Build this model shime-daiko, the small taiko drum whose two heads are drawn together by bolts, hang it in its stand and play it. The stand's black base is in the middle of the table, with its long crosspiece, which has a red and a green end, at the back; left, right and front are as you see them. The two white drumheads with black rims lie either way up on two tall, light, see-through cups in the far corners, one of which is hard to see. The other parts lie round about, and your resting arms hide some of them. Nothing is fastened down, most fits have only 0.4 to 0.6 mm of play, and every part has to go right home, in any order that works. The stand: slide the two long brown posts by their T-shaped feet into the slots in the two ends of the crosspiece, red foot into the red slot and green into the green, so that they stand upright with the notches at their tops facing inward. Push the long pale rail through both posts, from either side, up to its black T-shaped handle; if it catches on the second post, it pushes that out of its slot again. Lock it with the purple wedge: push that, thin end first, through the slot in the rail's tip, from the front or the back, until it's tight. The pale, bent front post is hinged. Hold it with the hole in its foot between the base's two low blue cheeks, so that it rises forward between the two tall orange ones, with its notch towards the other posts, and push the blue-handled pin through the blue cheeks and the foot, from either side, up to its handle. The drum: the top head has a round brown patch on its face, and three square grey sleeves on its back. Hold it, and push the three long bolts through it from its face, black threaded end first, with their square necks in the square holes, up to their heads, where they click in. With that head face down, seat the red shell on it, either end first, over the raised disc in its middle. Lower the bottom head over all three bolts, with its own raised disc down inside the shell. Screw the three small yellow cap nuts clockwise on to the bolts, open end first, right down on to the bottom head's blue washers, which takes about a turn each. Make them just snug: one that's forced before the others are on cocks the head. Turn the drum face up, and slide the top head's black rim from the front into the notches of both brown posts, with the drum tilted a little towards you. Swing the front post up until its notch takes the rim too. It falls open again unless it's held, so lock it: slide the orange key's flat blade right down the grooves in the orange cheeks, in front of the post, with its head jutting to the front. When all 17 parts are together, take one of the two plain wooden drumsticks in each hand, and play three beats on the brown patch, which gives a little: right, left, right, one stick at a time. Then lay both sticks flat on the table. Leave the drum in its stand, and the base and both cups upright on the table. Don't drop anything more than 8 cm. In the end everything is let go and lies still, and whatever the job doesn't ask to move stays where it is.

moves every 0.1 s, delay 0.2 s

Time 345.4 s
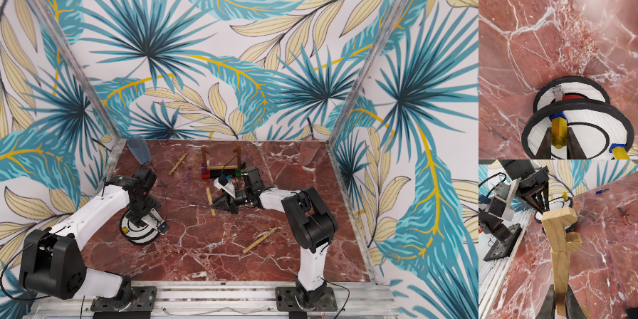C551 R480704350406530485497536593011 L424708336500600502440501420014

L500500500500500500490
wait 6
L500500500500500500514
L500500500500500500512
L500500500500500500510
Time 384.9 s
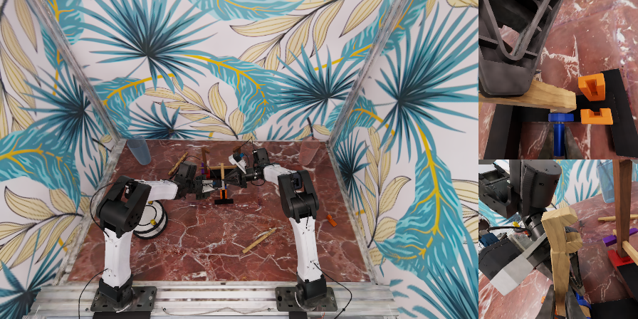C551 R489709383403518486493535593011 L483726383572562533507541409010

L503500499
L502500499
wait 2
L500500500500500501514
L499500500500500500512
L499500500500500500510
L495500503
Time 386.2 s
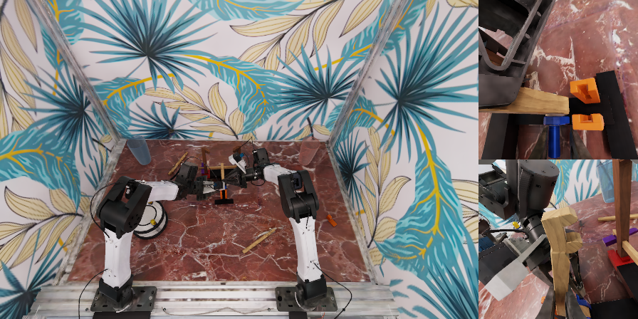C551 R489709383403518486493535593011 L483726382571562532505541409021

L457472500495496496500
R499498501 L456470503492495494500
R499498501 L466475501493496494500
R499497497504499502500 L468472502492496494500
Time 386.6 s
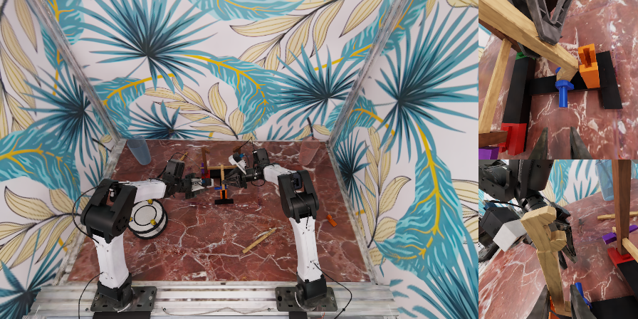C551 R489709383403519486494536593022 L471720382571562534509539408021

R499496494507499502500 L467468503492496493500
R499495490510499502500 L462463506492495492500
R498490493510499502500 L467467505494495493500
R497485495514499502505 L467468502493496493500
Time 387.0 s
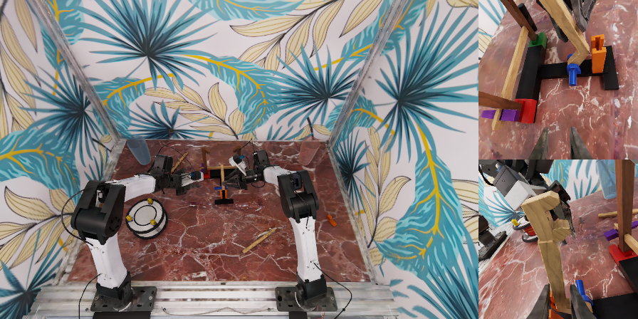C551 R489712381403519486494537593022 L461715383572562532516531406021

R497484496515500502505 L468468499491496492500
R498487493515500502500 L463464501491495492500
R497490495513499502500 L467469501493495493500
R496490495514499502500 L467469499492496493500
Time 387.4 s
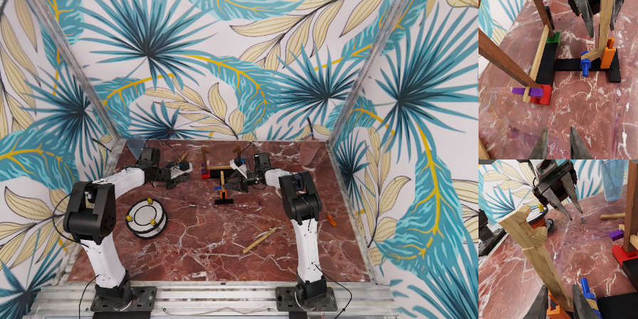C551 R490711378403519488494530595026 L452708387573560533523523406021

R496491494515499502500 L468468497491496492500
R496492490515499502500 L464464499491495491500
R495490494514499502500 L468473497492495492500
R495491494514499502505 L468478495490495492500
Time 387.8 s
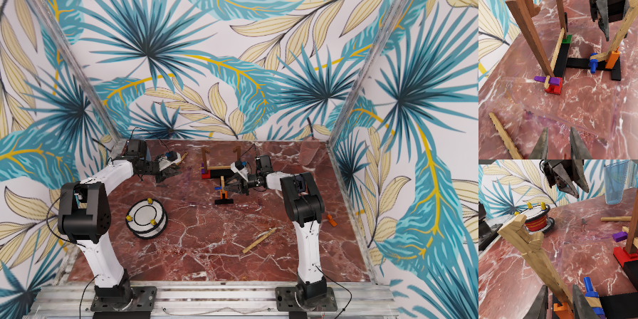C551 R491711376403520489494523597027 L442699390574558534530517406021

R495491494515499502505 L469479495488496491500
R496493491515499502500 L464474498487495490500
R495492494514499502500 L468482497489496491500
R495493492516499502500 L481494491489498493500
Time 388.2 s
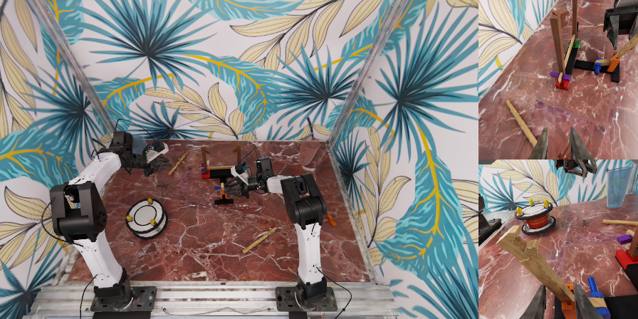C551 R491711373402520491493515599031 L433690392574556536537511408021

R496495489519499502500 L494502487491500494500
R496498485521499502506 L498503490493500495500
R496499485522499503506 L498502492495500496500
R495499488522500503506 L497501494496500496500
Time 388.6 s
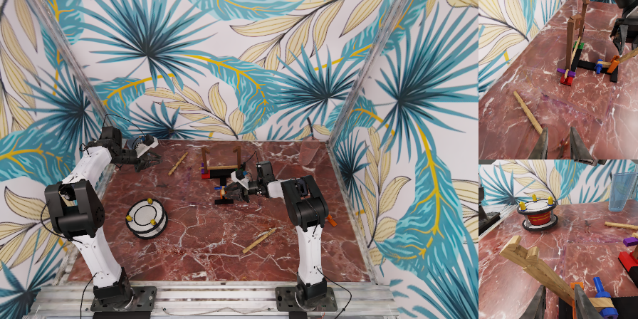C551 R491712369402520492493505600032 L426687393575556536540504409021

R496499491521500503500 L497501494496500496500
R495496495520500503500 L498501495497500496500
R495492500517500503500 L498501497
R495492500515500503500 L497500499
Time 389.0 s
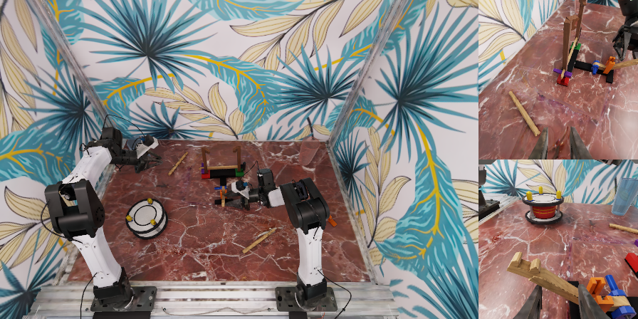C551 R492716363402521494493492599039 L427687391576555534540501408021

R495494499513499502500 L497501500
R495497497513499502500 L498501500
R495498496512499502500
R496500495512500502500
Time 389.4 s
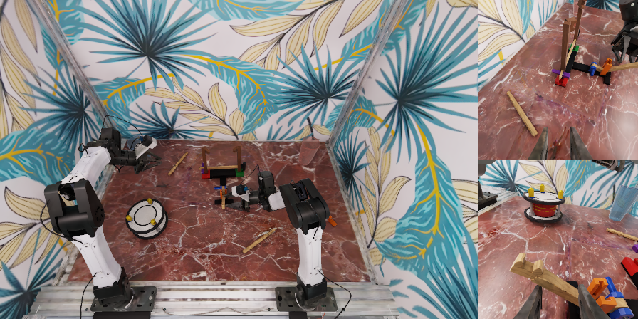C551 R492716362402520496493483598039 L426687391577554533540499408021

R496499498510500501500
R496497500508500501500
R495496502506500501500
R495496501505500501500
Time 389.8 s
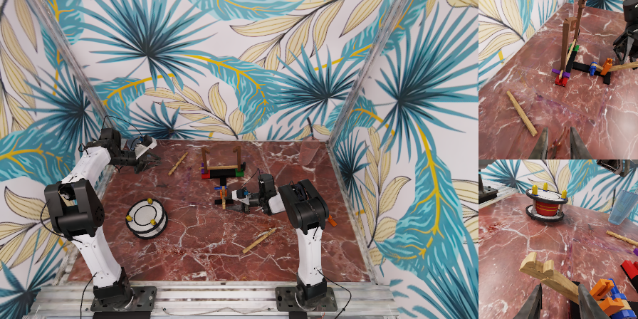C551 R492717361402519498493476597039 L426687391577554533540499408021

R496497501504499501500
R496498500504499501500
R497498500503500500500
R497499501
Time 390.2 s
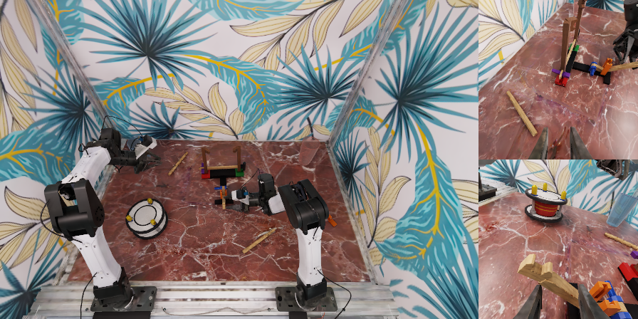C551 R491717361402519498493474596039 L426687391577554533540499408021

R499500501
hold
hold
hold
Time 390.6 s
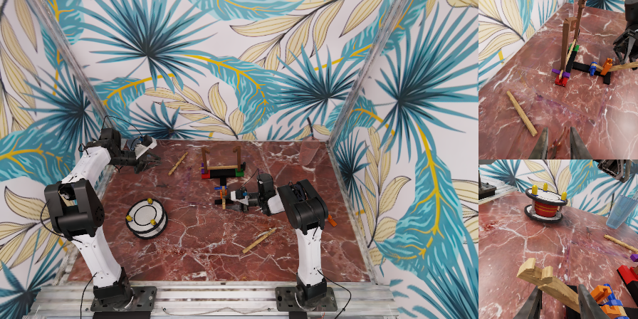C551 R491716361402519498493472596039 L426687391577554533540499408021

R515497501
R530495502
R535493501
R524479483506498501500
R506467463514496502500
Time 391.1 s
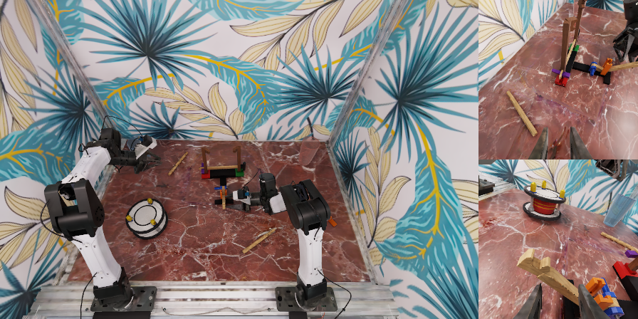C551 R495716363402520501495470595039 L426687391577554533540499408021

R492458450520495503500
R486454454525497503500
R479464467526500503500
R473474475524502502500
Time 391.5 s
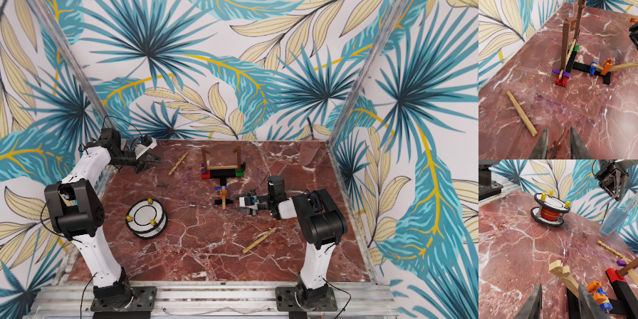C551 R498706352402519502493457590039 L426687391577554533540499408021

R473485484520503502500
R470492490519505502500
R467495494520506502500
R467496495520506502500
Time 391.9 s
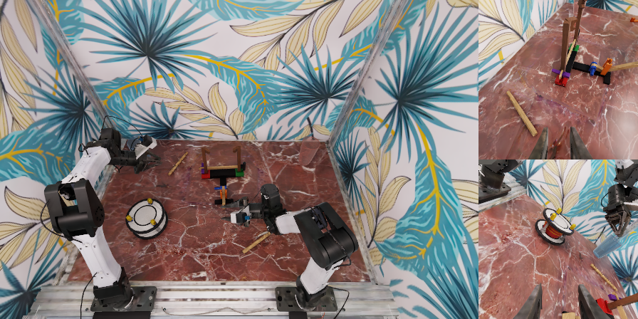C551 R489699341401517503492437578039 L426687391577554533540499408021

R465501497520506502500
R464507499520507502500
R465508501518506502500
R463505503520506503500
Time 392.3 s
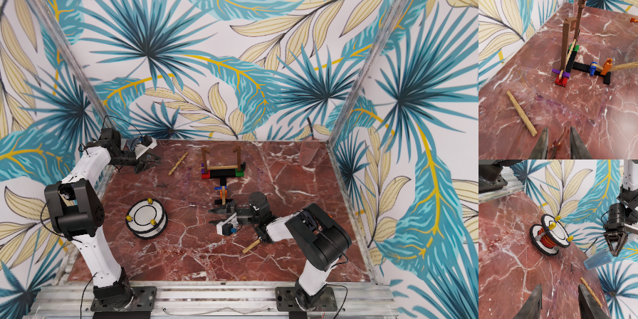C551 R478698336401514506493424564039 L426687391577554533540499408021

R460499506523507505500
R461497507523506505500
R461500507523506505500
R460501510523506505500
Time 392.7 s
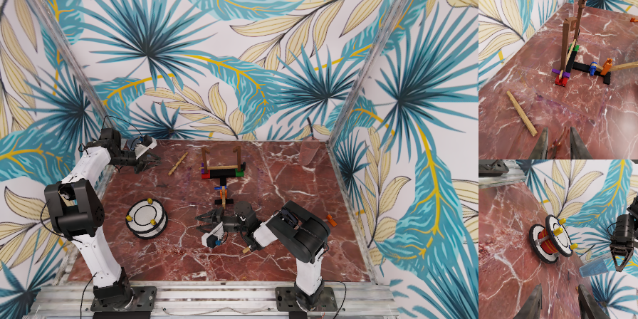C551 R465703332401514509493414551039 L426687391577554533540499408021

R462502511522506505500
R463504515522505505500
R466505519522505505500
R468506521521505505500
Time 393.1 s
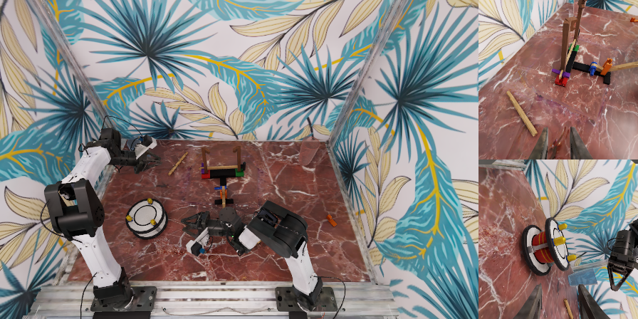C551 R453706332401510513495406533039 L426687391577554533540499408021

R478503515516504504500
R483502513514503504500
R485500512512503504500
R484502514511502504500
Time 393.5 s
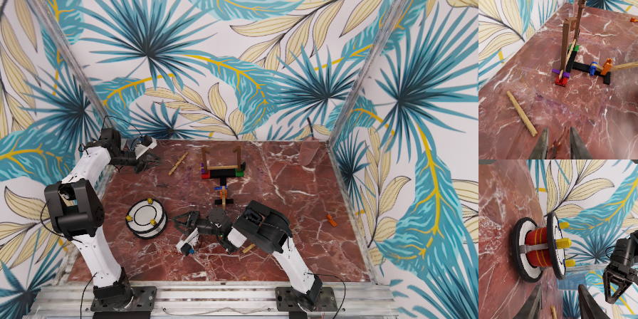C551 R444710337401506516496402517039 L426687391577554533540499408021

R486503512510502503500
R488502509509502503500
R490501508508502503500
R491501508507501503500
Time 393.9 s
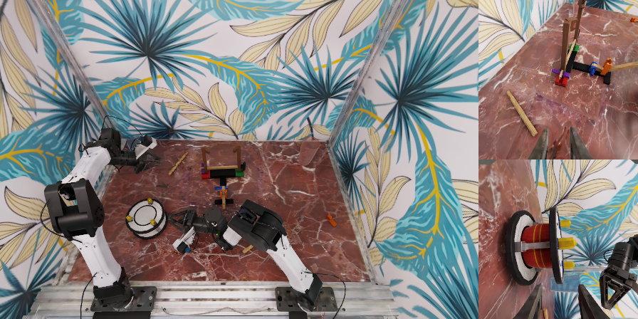C551 R440711340402504517497400508039 L426687391577554533540499408021

R491501508506501503500
R491501508506501503500
R493501507505501503500
R495500505504501503500
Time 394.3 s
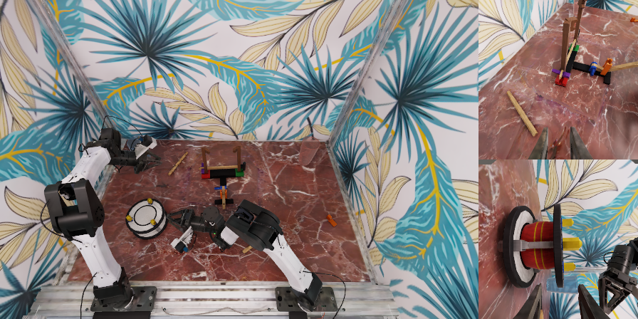C551 R438712342402503518498400503039 L426687391577554533540499408021

R497499504503501503500
R498498503502501503500
R498498503502501503500
R498498503502501503500
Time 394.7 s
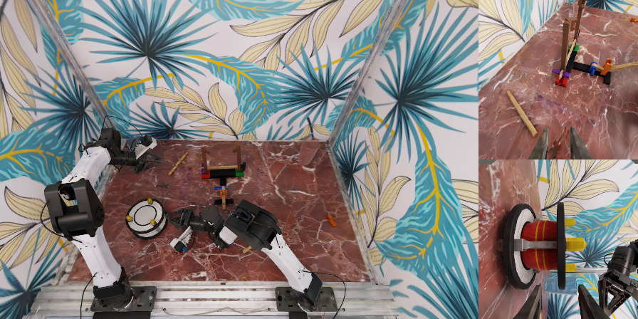C551 R437713342402502518498400500039 L426687391577554533540499408021

R498498503502501502500
R499498502
R499498501
R500499501
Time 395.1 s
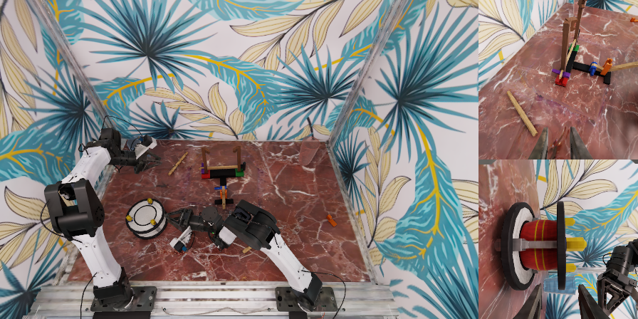C551 R436713343402501518499400499039 L426687391577554533540499408021

hold
hold
hold
R494501501499500500493
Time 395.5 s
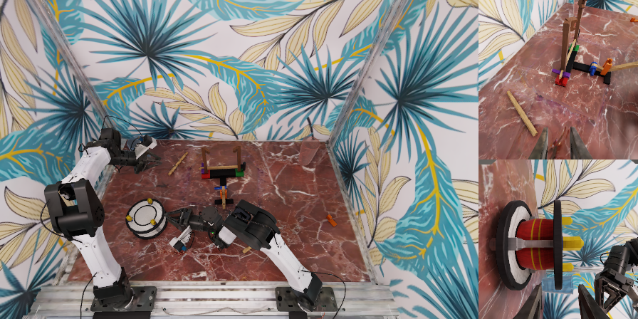C551 R436712343402499519500400498039 L426687391577554533540499408021

R488501501499500500493
R489502501499500500495
R489504500
R490507501497500497500
R489508502497500497500
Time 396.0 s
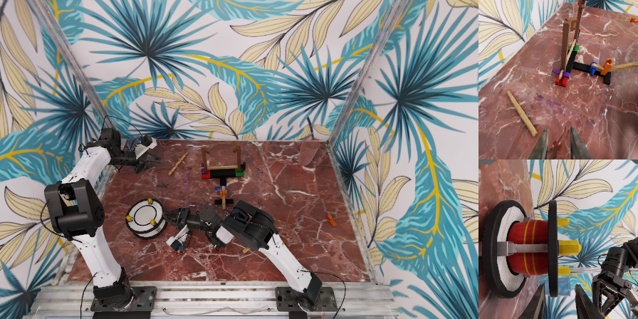C551 R433711343402497518503400496032 L426687391577554533540499408021

R492507501497500497500
R493507500497500497500
R493508500497500497500
R491508501497500497500
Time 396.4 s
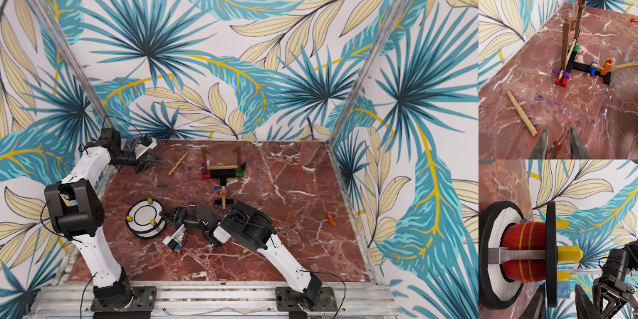C551 R430711344402497519503400496032 L426687391577554533540499408021

R490508501497500497500
R494507500497500497500
R497507500497500497500
R499507500497500497500
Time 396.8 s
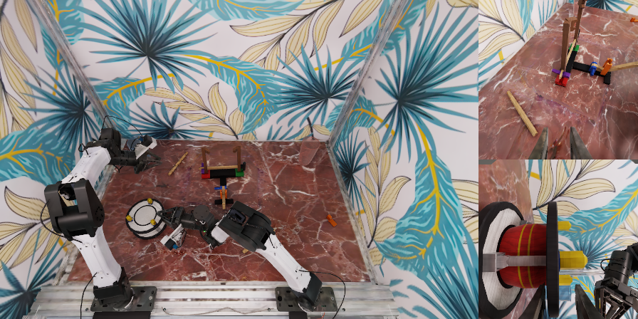C551 R428711344402497519503400496032 L426687391577554533540499408021

R499507500497500497500
R499506500497500497500
R499506500497500498500
R499504500
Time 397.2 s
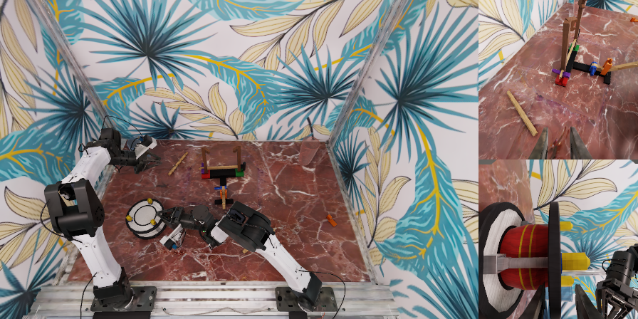C551 R428712345402498519502400497032 L426687391577554533540499408021

R499502499
hold
hold
R500500500500500500468
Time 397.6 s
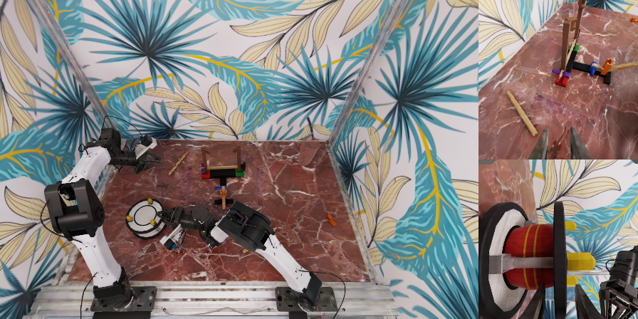C551 R427713345402500519500400498032 L426687391577554533540499408021

R500500500500500500468
R500500500500500500487
R500500500500500500492
R500500500500500500492
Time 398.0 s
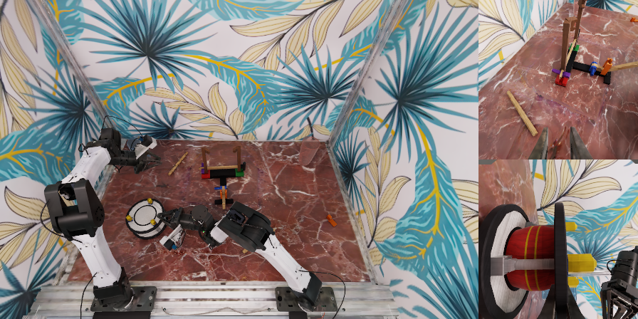C551 R427713344402500519500400499009 L426687391577554533540499408021

R500500500500500500492
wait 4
R500487500
R501475500
R501463500
R501452500
R508448502494499503492
R515446505488499506492
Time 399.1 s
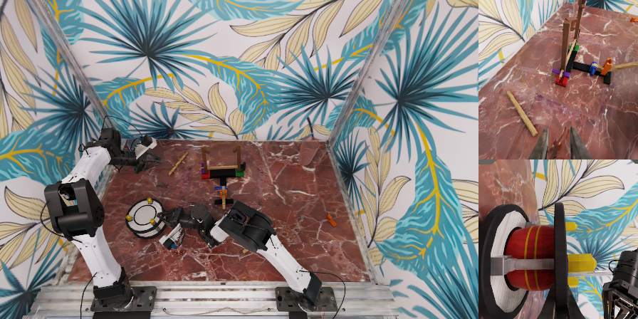C551 R427712345402504519496400502009 L426687391577554533540499408021

R520443507483499510492
R522440508480499512492
R522438509479499514492
R522436507478498514492
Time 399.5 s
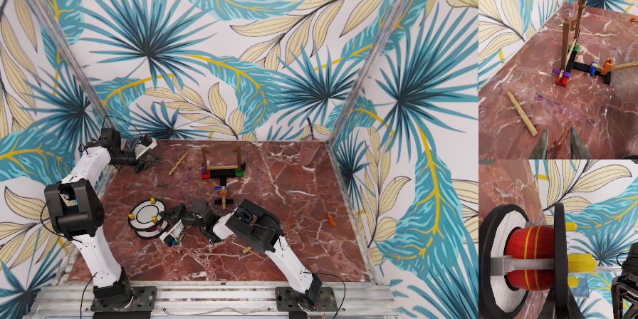C551 R431710345403512519491402519009 L426687391577554533540499408021

R521433504478497515492
R520430503479497516492
R520428502479497517492
R520428502480497517492
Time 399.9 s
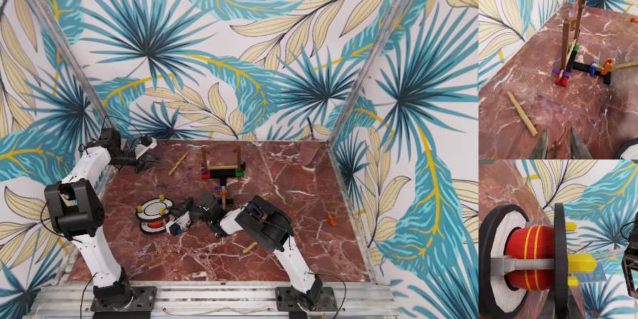C551 R438707349404517520494411546009 L426687391577554533540499408021

R520430501480496517492
R521432501480496516492
R522434501479496516492
R522436500479496516492
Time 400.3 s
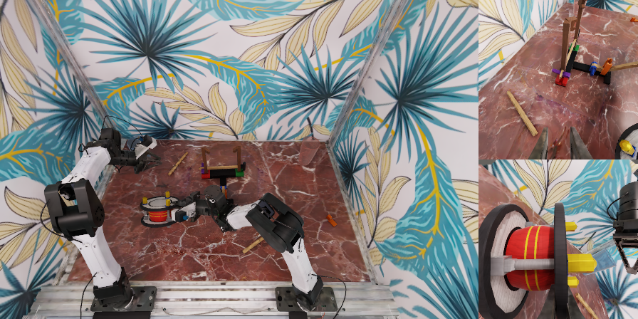C551 R444700352403517519500427568009 L426687391577554533540499408021

R523437500479496515492
R523438499480495515492
R524440499480495515492
R524442498480495515492
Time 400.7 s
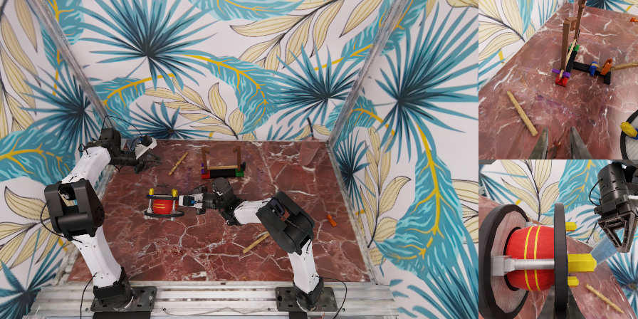C551 R450695355403517518506449586009 L426687391577554533540499408021

R525445498479495514492
R526447498479495513492
R527449498480495513492
R527452498480495513492
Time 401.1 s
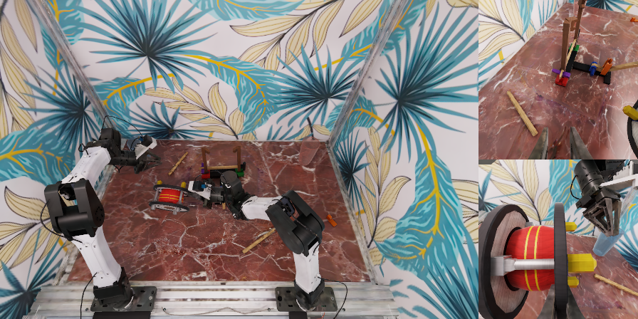C551 R457690358403516516511474596009 L426687391577554533540499408021

R527456497480494513492
R527461497480494512492
R527464496480494512492
R526465496481494512492
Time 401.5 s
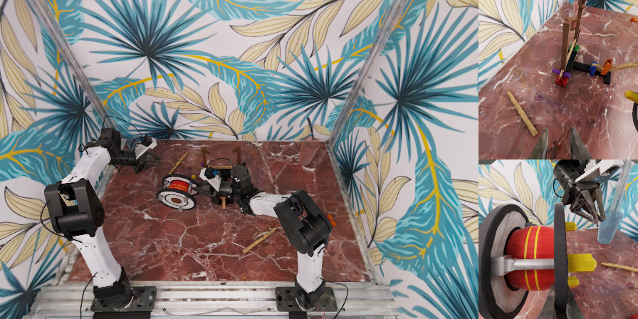C551 R465688361402515514515503599009 L426687391577554533540499408021

R526465496482494512492
R525465497483493512492
R525466497484493512492
R525470497484493512492
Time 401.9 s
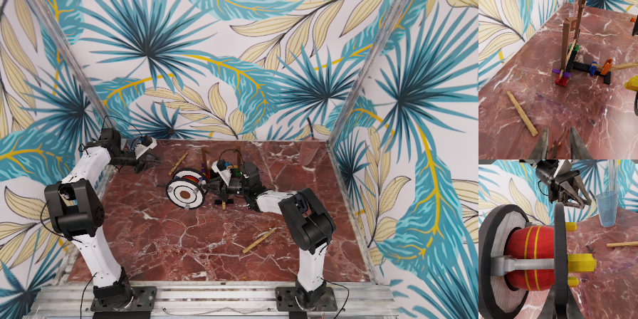C551 R473689364402514512516533593009 L426687391577554533540499408021

R524475497483493511492
R524480497482493511492
R523485498481493510492
R523490498481494509492
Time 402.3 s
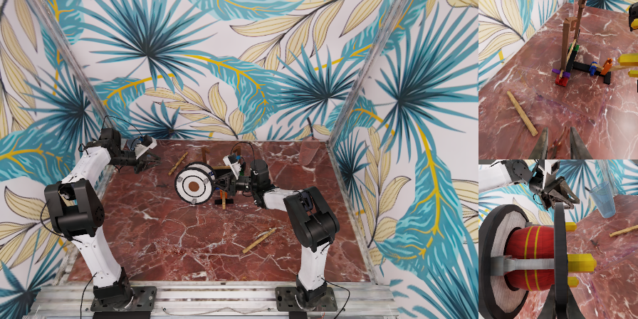C551 R481687367401510510514556582009 L426687391577554533540499408021

R523491498482494508492 L512509497506500498478
R522490498483494508492 L524517493512499496478
R517487496490494507492 L525514494513500495493
R517487496490494506492 L531502502521500494500
